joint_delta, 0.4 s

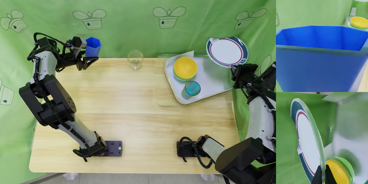R joints -35 75 50 -20 -31 64, 341 -363 189, 80 7 -59, -59 -4 -81, 5. L joints 26 114 85 -54 70 82, 417 262 175, 46 -82 -35, -87 -49 1, 54. Camera 21 44 830, 31 1 -95, 1 -100 -1

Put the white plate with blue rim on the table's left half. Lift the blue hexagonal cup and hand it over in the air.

R558429449484518515495 L500500500500500500459
